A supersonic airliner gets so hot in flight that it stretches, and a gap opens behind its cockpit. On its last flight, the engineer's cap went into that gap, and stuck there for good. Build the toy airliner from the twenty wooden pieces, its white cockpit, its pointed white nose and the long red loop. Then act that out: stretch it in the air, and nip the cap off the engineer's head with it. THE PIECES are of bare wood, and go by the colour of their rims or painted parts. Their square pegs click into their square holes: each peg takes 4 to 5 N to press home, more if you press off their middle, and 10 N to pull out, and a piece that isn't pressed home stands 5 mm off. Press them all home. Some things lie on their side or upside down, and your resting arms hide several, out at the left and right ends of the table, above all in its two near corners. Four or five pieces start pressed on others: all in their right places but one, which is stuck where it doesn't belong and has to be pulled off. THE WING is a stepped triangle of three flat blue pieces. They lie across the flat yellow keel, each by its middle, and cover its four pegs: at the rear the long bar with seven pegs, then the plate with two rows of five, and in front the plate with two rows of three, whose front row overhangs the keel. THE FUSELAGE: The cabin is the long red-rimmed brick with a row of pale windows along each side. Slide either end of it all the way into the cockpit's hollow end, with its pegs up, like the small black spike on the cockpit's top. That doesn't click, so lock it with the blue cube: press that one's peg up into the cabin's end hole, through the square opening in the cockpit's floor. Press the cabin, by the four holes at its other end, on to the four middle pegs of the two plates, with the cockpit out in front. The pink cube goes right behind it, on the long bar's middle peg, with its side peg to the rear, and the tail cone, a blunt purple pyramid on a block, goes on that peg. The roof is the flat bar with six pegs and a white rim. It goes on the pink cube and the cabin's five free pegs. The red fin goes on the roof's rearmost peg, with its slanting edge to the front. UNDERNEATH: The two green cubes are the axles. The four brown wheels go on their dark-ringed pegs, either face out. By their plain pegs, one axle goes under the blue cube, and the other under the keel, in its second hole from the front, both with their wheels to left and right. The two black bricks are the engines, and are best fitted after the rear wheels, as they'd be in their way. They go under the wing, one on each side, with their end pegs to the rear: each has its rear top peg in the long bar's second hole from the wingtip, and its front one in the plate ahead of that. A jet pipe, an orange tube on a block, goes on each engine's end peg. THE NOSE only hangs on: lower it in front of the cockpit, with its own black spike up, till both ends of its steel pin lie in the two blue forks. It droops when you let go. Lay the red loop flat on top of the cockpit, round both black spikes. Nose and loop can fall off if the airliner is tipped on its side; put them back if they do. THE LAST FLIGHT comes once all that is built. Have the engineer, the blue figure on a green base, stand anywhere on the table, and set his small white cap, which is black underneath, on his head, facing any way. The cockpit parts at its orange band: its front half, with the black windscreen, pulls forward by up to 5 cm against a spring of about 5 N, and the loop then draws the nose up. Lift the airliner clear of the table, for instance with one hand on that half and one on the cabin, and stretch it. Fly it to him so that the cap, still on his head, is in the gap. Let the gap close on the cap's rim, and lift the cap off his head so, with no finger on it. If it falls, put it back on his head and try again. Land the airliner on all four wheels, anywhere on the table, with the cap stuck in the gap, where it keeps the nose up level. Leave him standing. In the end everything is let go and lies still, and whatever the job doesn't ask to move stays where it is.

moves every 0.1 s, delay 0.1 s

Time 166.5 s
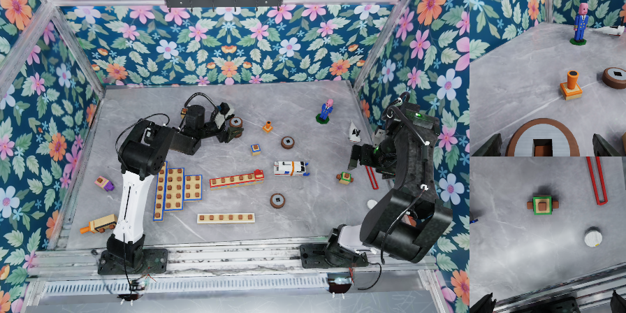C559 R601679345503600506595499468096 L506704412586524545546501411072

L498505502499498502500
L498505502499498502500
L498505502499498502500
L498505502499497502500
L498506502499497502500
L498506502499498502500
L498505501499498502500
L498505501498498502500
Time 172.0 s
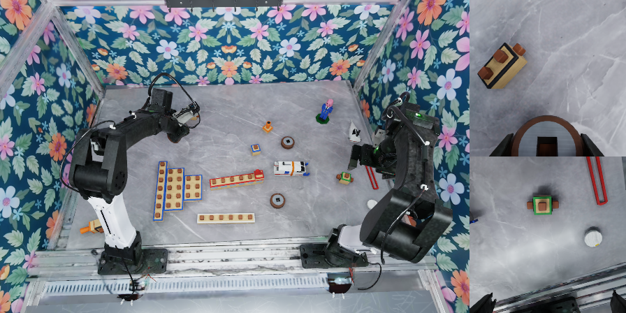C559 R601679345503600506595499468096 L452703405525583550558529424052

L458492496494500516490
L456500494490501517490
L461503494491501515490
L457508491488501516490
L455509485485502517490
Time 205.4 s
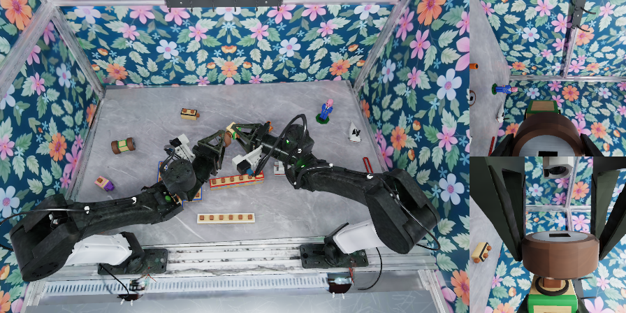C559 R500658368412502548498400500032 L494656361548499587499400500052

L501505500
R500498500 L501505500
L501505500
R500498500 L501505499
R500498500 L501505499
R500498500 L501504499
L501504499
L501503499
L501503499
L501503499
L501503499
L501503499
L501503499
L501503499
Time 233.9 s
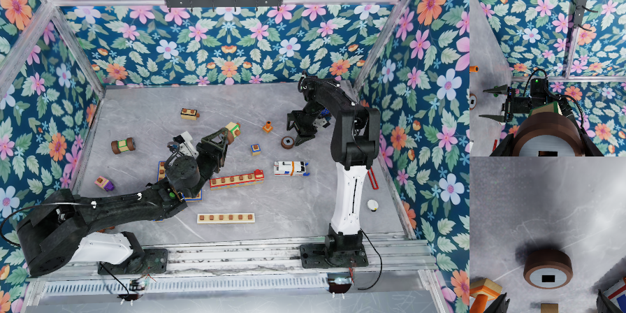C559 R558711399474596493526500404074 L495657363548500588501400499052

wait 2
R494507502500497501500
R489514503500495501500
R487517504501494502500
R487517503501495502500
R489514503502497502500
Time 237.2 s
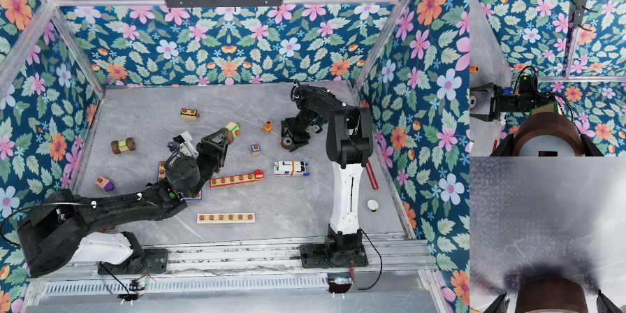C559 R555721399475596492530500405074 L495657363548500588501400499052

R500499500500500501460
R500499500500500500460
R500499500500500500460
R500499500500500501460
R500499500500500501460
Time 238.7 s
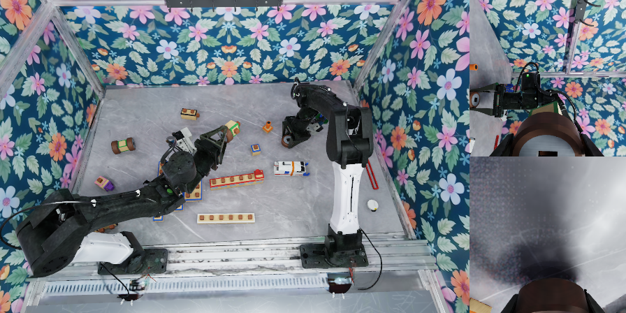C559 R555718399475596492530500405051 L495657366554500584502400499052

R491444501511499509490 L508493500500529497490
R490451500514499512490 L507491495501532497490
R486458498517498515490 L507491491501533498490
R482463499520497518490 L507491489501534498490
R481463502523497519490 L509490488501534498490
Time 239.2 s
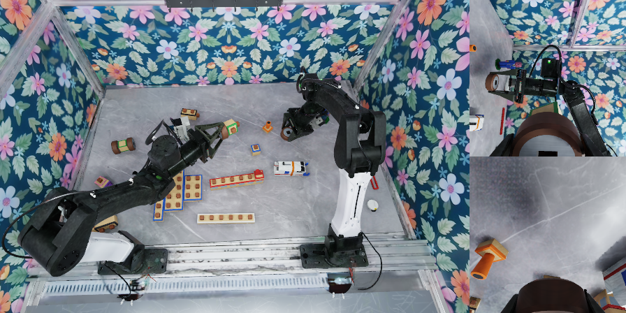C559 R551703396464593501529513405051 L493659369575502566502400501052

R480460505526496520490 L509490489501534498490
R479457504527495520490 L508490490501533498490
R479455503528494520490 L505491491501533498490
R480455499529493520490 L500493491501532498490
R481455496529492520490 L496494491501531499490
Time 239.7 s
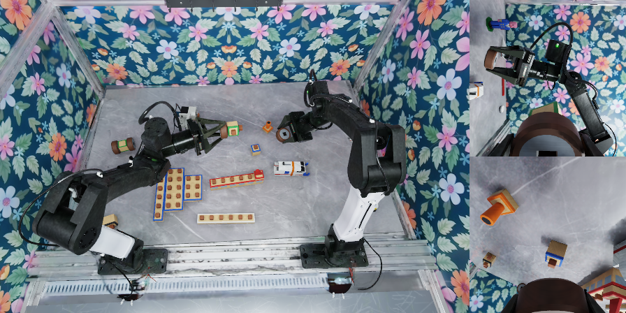C559 R544696390445581517526537411052 L494658370594501535501400501052

R482455492529491520490 L495496488501528500490
R482454490530490519490 L495496485501524500490
R479454488529489519490 L498497485500518500490
R475454487529489519490 L500498489500513500490
R474453492529488519490 L502498494500508500490
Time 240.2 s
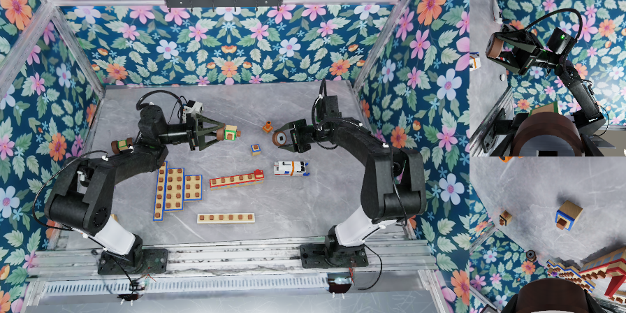C559 R538688381427562529522561424052 L493658367600501509501400500052

R475452495529487519490 L503498498500504500490
R473449499530485518490 L503498500
R472447498530484517490 L502498501
R473446494530483516490 L501498502
R475446490530483516490 L501498502
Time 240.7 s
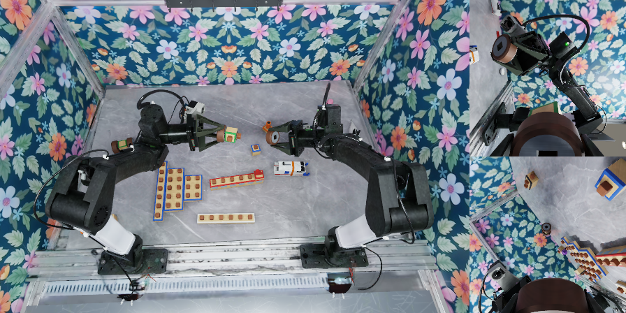C559 R531679378413539531516580443052 L493657366600501505501400500052

R477447485530482515490 L501498502
R479448481530482515490 L501498502
R480450476530481514490 L501499502
R482451472530481513490
R485453468531480511490
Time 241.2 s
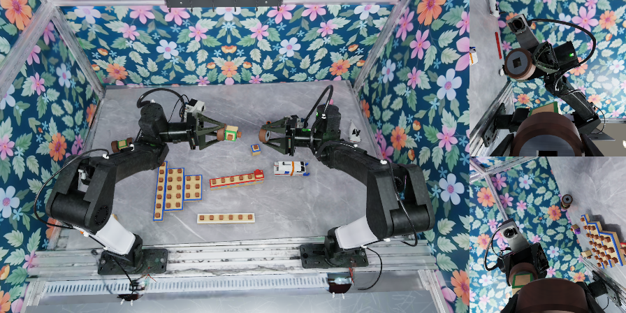C559 R523669373404518521510593465052 L493657366600500505500400499051

R487456467530480510490
R491463473525485508490
R489475477521486507490
R488484481517487505490
R489488485514490504490
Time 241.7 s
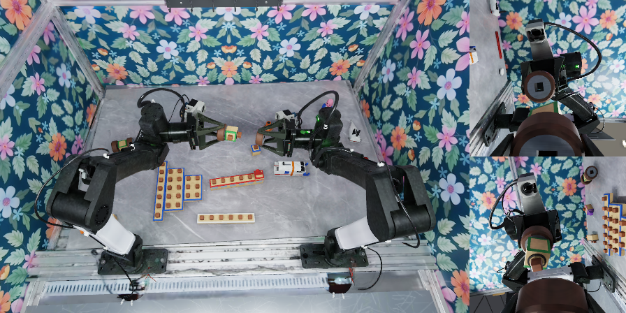C559 R519660364400505505505599486052 L493657366600500504500400500051

R489489491513493503490
R490486495513496503490
R490485497513497503490
R490486500511498503490
R490486502510499502490
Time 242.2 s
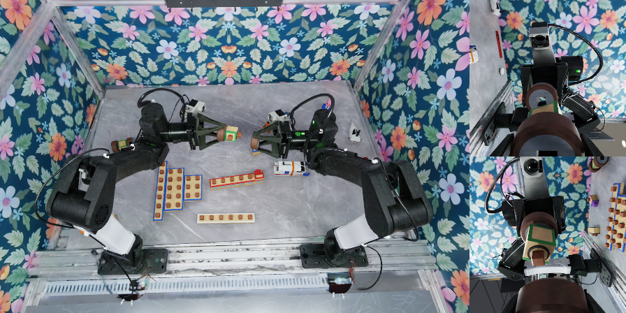C559 R515660361400503498503600492052 L493657366600501504501400500051

R491486503509500502490
R492485505510501502490
R493486506509501502490
R494487506509501502490
R495487505509501502490
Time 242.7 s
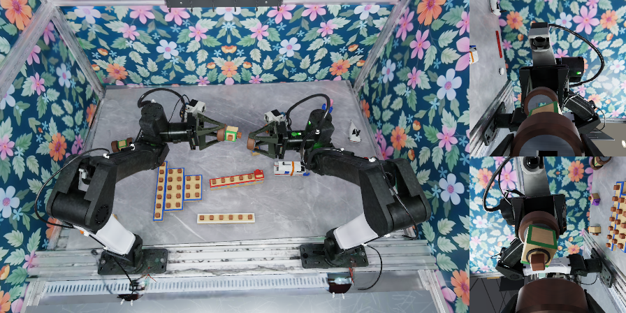C559 R512660360400503497503600493052 L493657366600501504501400500051

R497486504509501502490
R497486504509501502490
R498486504509501502490
R498486504509500502490
R498486503509500502490
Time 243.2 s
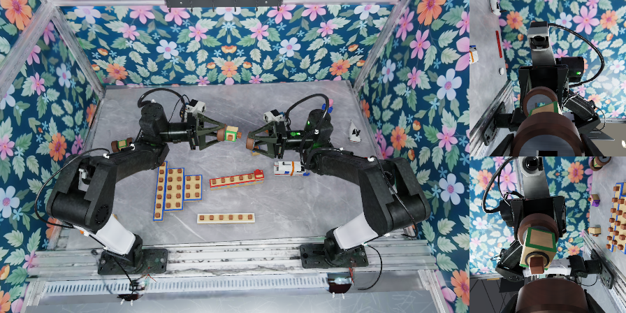C559 R512660361400503497503600493052 L493657366600501504501400500051

R498486503509500502490
R498486503509500502490
R498486503509500502490
R497487502509498502490
R497490499509497502490
R496493499507497502490
R495496498505497501490
R494495499505498501490
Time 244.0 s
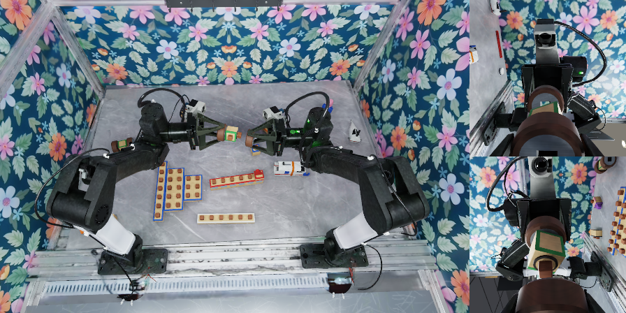C559 R511658362400502497502600496052 L493657366600501504501400500051

R494494499505498501490
R494495500504499501490
R495496501503499501490
R496496501503499501490
R497495502503500501490
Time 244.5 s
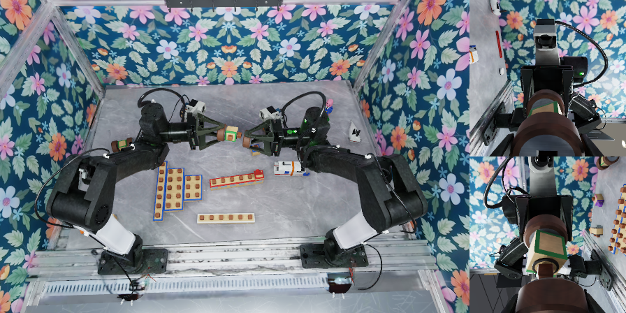C559 R509658361400502494502600497052 L493657366600501504501400500051

R497495501504500501490
R498495501504500501490
R498495502504500501490
R499495502504501501490
R499495502504501501490
R499496501503501501490
R499496501503500501490
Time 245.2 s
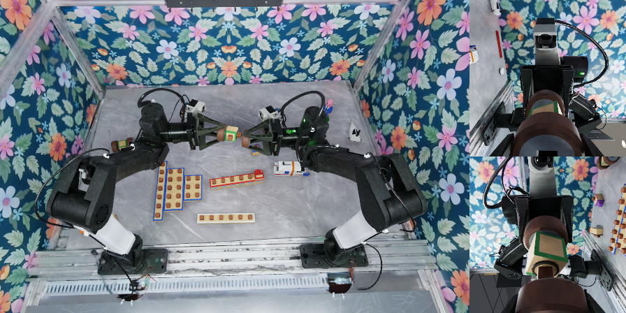C559 R508658361400502494502600498052 L493657366600501504501400500051

R499496501503500501490
R499495501503500501490
R499495501503500501490
R499495501503500501490
R499495501503500501490
R499495502503500501490
R500496503503500501490
R499497502
R499498501
R499498501
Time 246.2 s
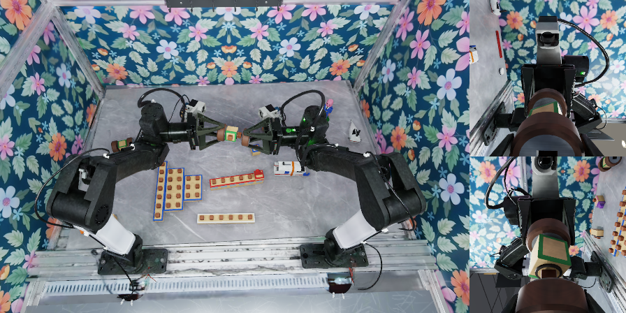C559 R508658362400502494502600499052 L493657366600501504501400500051

R499498501
R498498501
R498498500
R498498500
R499498501
R499498501
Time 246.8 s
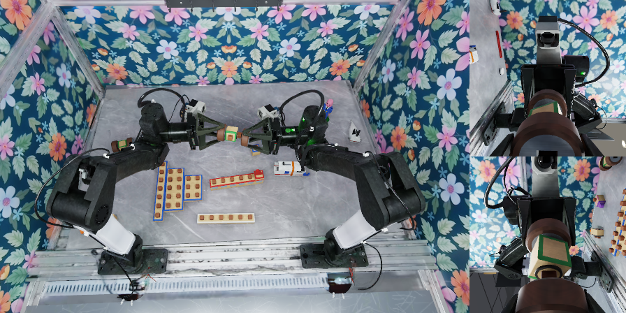C559 R508658362400502494502600499052 L493657366600501504501400500051

R500498501
R500498501
R500498501
R500498501
R500498501
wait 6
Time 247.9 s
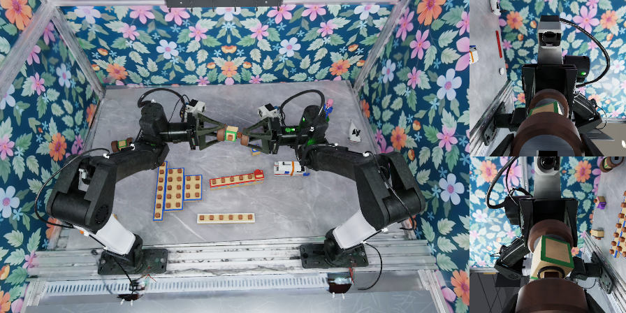C559 R508657362400501494501600500052 L493657366600501504501400500051

L502500498500501500490
L504500496
L506500494500502500490
L507500493500503500490
L507500493
L508500492500503500490
L507500492500503500490
L505500493500503500490
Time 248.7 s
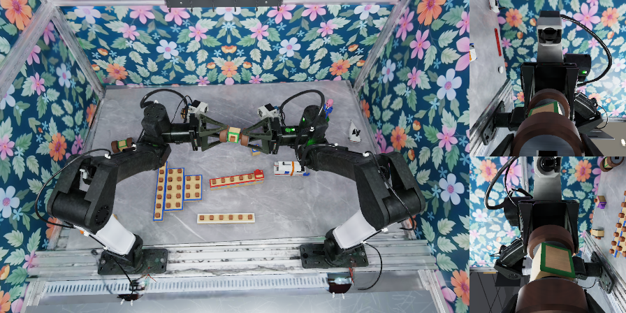C559 R508657362400501494501600500052 L495657365600500503500400500051

L502500496
L500500498500501500490
L499500499
L499501498
L499500498
L499500498
L499500498
L500500497
L500500497
L500500497
L500500497
L500500497
L500500497
L500500497
L500500497
L500500498
L499500498
L499500498
L500500497
L500500497
L500500497
L500500498
L500500497
L500500497
L500500498
L500500498
L500500498
L500500498
R497500500 L502500494500503500490
R494500500501502500490 L504500491500504500490
R494500500 L504500492500504500490
R493500501 L505500490500505500490
R492500501 L507500487500506500490
R491500501 L508500486500507500490
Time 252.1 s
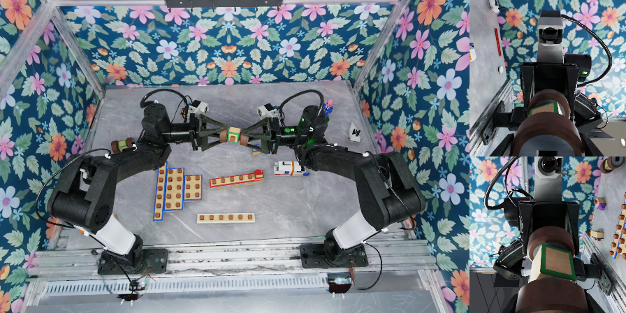C559 R507657362400501495501600502052 L495657365600500503500400500051

R491500501 L510500484500508500490
R491500501 L511500482500509500490
R491500502 L512500481500509500490
R492500502 L512500481500509500490
R492500502 L512500481500509500490
R492500502 L511500481500509500490
R492499502 L511500481500509500490
R491499502 L512500481500509500490
R492500502 L512500481500509500490
R492500502 L512500481500509500490
R492499502 L512500481500509500490
R494500503 L508501487500506500490
R496500504499502500490 L505501491500504500490
R497500504 L503501494500502500490
R498500504 L502501496
R499500504 L500502498500500500490
R500500504 L498502501
R501500503 L497502503500498500490
R502500503 L495502505500497500490
R502500503 L496502504
R501500502 L497502503
L497502503
L497502503
L497502503
L497502503
L497502503
L497502502
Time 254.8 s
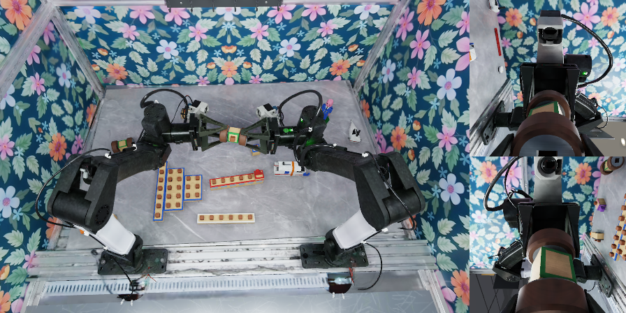C559 R506657362400501496501600501052 L495657365600500503500400500051

L497501502
L497501502
L498501502
L498502502
L497502502
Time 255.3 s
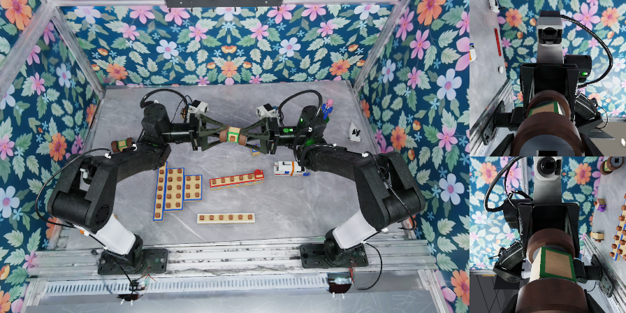C559 R506657362400501496501600501052 L495657365600500503500400500051

L498501502
L498501502
L497502502
L497502502
L497502502
L498501502
L498502502
L498501502
L498502502
L498501502
L498501502
L498501502
L498501502
L499502499500500501490
L500501496500501500490
L500502496
R500500499500500499515 L500501496
R500500500500500499515 L500502496
R500500499500500500514 L500501496
R499500497 L502500496
R497500495 L503499495
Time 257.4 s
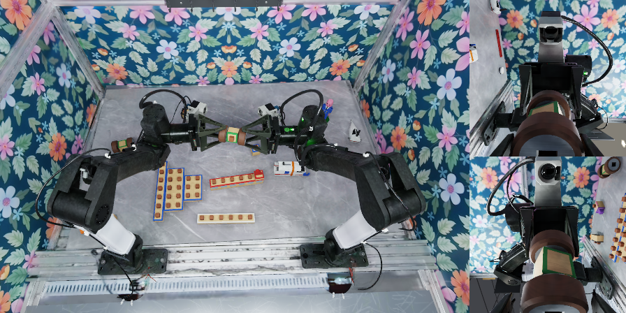C559 R507657363400502498502600500065 L494658366600500504500400501051

R497500495 L503499495
R497500495 L503499495
R497500495 L503499495
R497500494494498501500 L503499495
R497500494488498503500 L503499495
R497501494481498505500 L502499496
R497503494477498506500 L501499497
R497504495477498506500 L501499498
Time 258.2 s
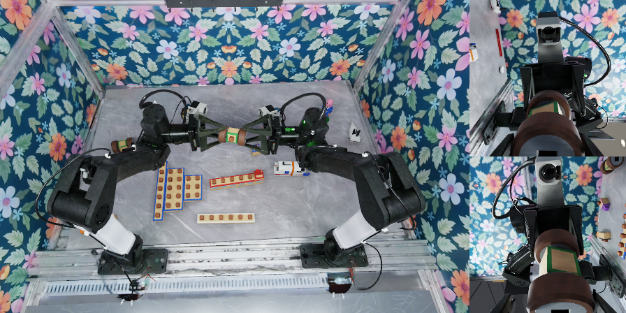C559 R507656363400498499499599489065 L494658365600501504500400501051

R497503495478498506500 L501499498
R496502495486499502500 L501498499
R496502496491498501500 L501498499
R495503495495498500500 L501498499
R495504495497498500500 L501498499
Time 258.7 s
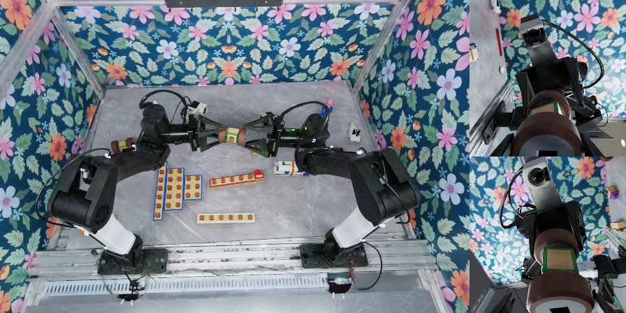C559 R508657363400495500495595471065 L494658365600501503501400501051

R495504495498498500500 L501498499
R495504495 L501499499
R495504495
R495504495
R495504495
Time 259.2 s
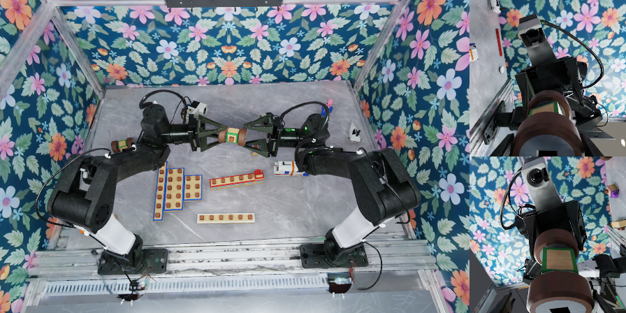C559 R508657363400494501495595469065 L494658365600500503500400501051

R496504495
R498505497
R499505499
R499504500
R499504500
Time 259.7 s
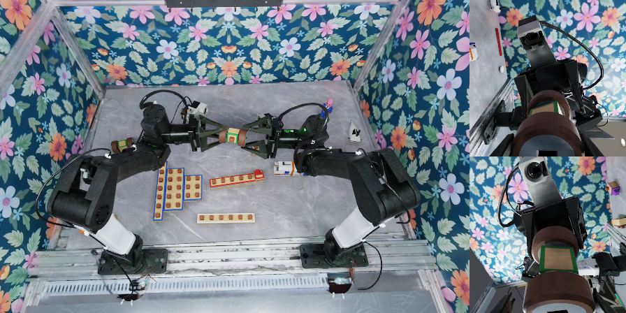C559 R507657362400494499495595470065 L495658365600500503500400501051

R499504500500500499500
R498505501501500498500
R498505501502500498500
R498505501503500498500
R498504501502500498500
R498503501
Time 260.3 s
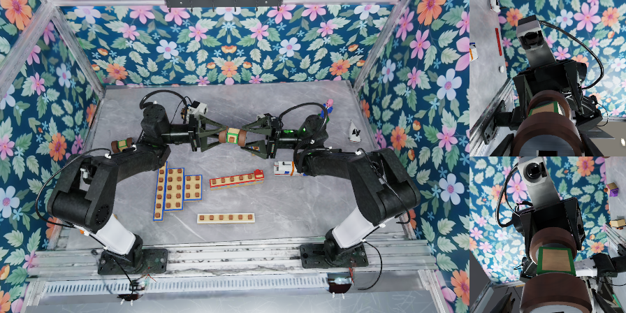C559 R507657362400495499495596471065 L495658365600500503500400501051

R499502500501500499460
R499501500501500499460
R499501500501500499460
R499501500501500499460
R499501500501500499460
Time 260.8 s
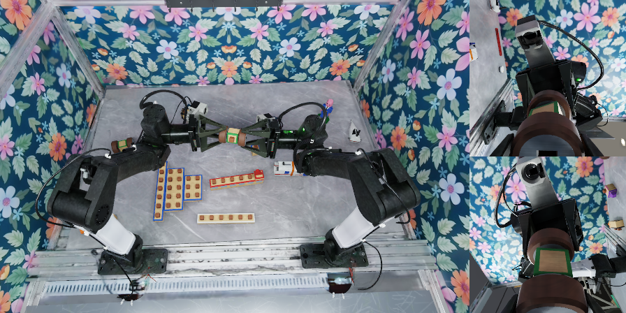C559 R506658362400495499496596472052 L494658365600500503500400500051

hold
hold
hold
hold
L500500500500500500514
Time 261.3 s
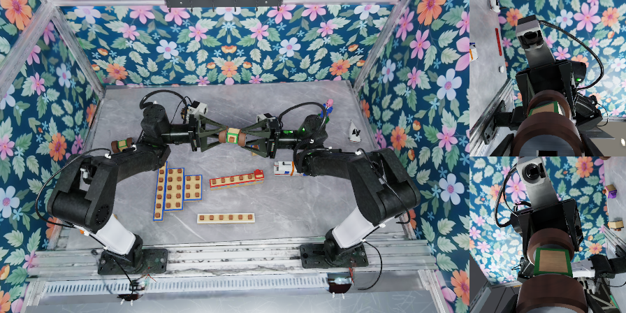C559 R506658362400495499496596473052 L494658365600500503500400501051

L500500500500500500512
L500500500500500500511
R500498500
R500497501
R500497501
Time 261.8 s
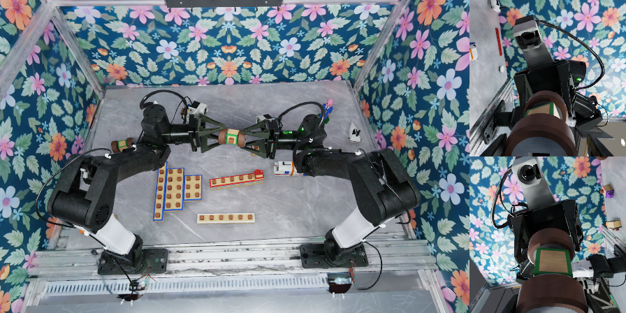C559 R506659362400497499497596472052 L495658365600501503501400501063

R500497501
R500497501
R500497501
R500497501
R500497501 L497500500
R500497500 L495500500
R500497500 L489500500
R501497500 L485500499
R501497500 L477500499
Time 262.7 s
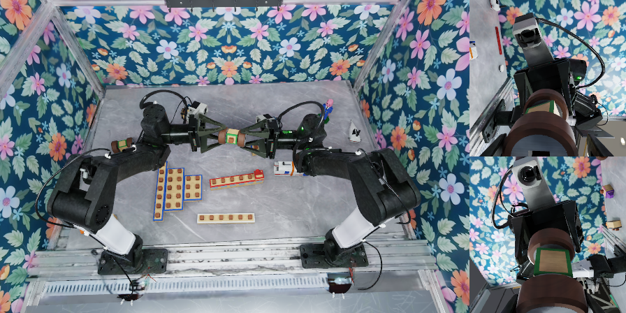C559 R506659362400497499497596471052 L494658365600501502501400501063

R500498500 L473500499
R497501504503501500490 L476500496
R493504509504502500490 L480499493501501500500
R488507515510503499490 L481499498501496501500
R484513520514503499490 L479499506501490502500
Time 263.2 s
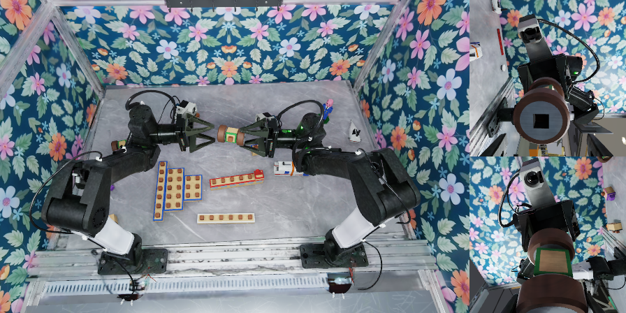C559 R505658363400496500497597475052 L486657364600500504500400499063

R481519525519504497490 L474500512501484504500
R479522527522505497490 L470504514500480506500
R477523527525506496490 L467510514499477509500
R476525526527506496490 L465515514499475512500
R476527525528506495490 L464522510497475514500
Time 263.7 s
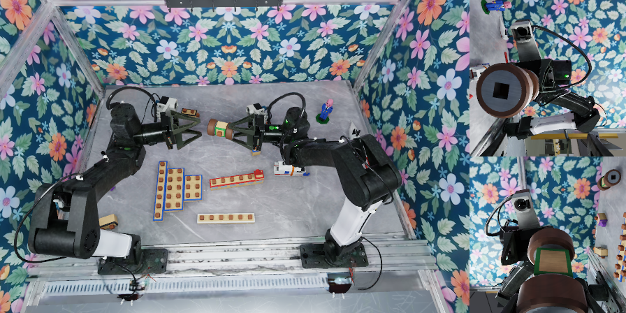C559 R497663372400499504499600498052 L476652366597504523506401492063

R476529525528506494490 L462528507496475516500
R477531524528505493490 L461534501494477518500
R477532523528505493490 L460537496494478520500
R477534522528504492490 L460540489493479522500
R477535520528504492490 L459543483492481523500
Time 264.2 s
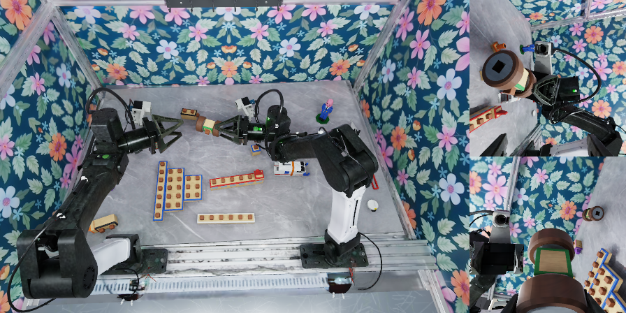C559 R486673381400503509506595531052 L462654367584519550526404493063

R477534520528503491490 L460545478490483524500
R477533520527503491490 L460547476488485525500
R485525515520502493490 L471542481488489519500
R485524517520501493490 L471535484489491520500
R483525520521501492490 L469528488491491521500
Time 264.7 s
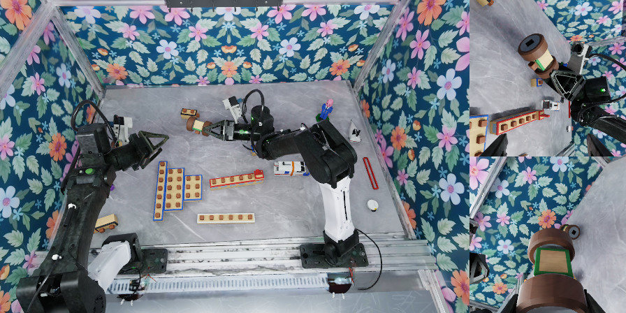C559 R478682388401509514515580558052 L449664359566541563550414504063

R478528524524501490490 L464527492489492524500
R476532523524500489490 L462525496488493526500
R477535520524499488490 L461528497485495527500
R478536520524499487490 L460534496482496527500
R480537519523499486490 L459534491481498526500
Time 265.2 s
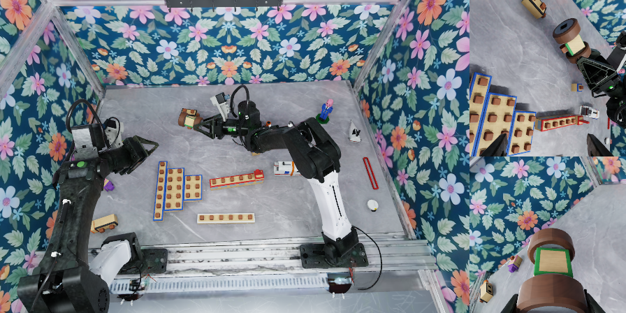C559 R468688397403513519523556580052 L438671358546564562571432518063

R480538518523499486490 L459531488480500526500
R480539516523498486490 L460525484480502526500
R481541514523497486490 L461521481480504525500
R482542512522496486490 L462517477480505524500
R483542511522496486490 L462516474479506523500
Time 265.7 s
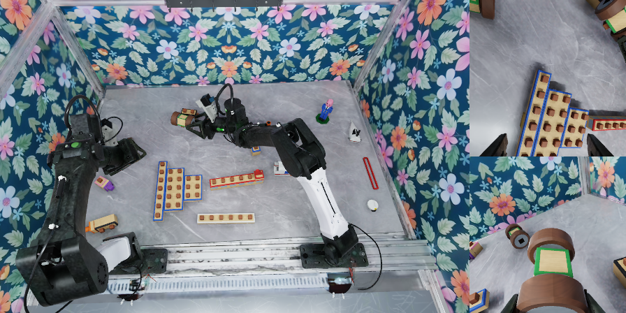C559 R460696405405521523528525593052 L424679356523585547587460528063

R486543508519496487490 L465513472478507521500
R490542505515497489490 L468511472478507519500
R493539502510497491490 L474509475480506515500
R496534501506498495490 L478508476482506512500
R497529500504498497490 L481506478484505510500
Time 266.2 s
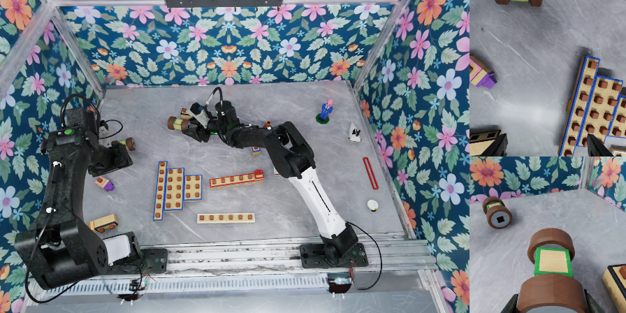C559 R455707408407528525526500596052 L414681350506595529596486526063

R498524499503498499490 L484505480485504508500
R497521499503498500490 L486504482486503507500
R497516498502498501490 L489504485489502505500
R500514498 L492503485491501504500
R502513498499498503490 L493502486492501503500
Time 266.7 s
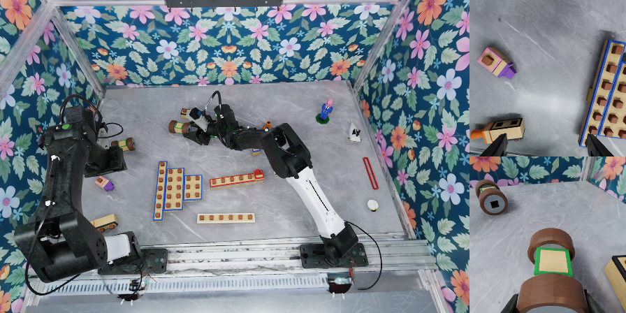C559 R454712409408530526526495597052 L410681347499598520598497521063

R502513498499498503490 L495502487493501502500
R502516498498498502490 L496501489494500501500
R502517497498498502490 L496501490494499501500
R502516497498498502490 L496501491494499501500
R502513498498498502490 L496501491495499501500
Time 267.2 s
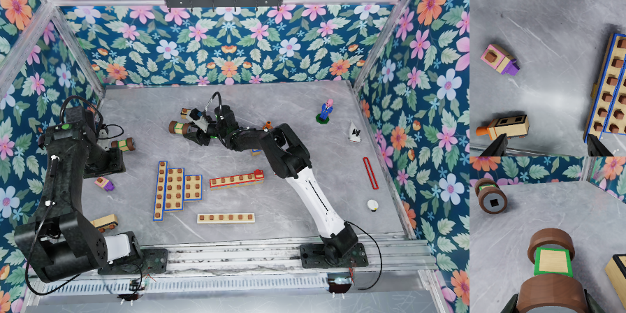C559 R454713409408529526526495597052 L409681346498598518598499519063

R502511498498498502490 L497501492495499500500
R502511498498498502490 L497501492495499500500
R502511498498498502490 L497501492495499500500
R502511498498498502490 L497501492495498500500
R502511498498498502490 L497501492495498500500
R501510498498498502490 L497501492495498500500
R500506498 L497501492495498500500
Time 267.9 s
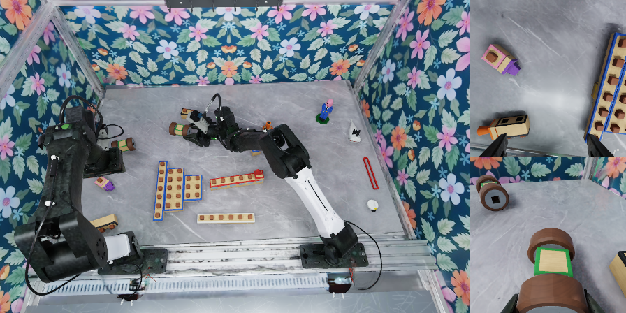C559 R454715408408529525524495597052 L409681346497598518598499519063

R500503498 L497501492495498500500
R501503499 L497502493495499500500
R501503499 L498503495496499500500
R501503500 L499503497
R501503500 L500502498
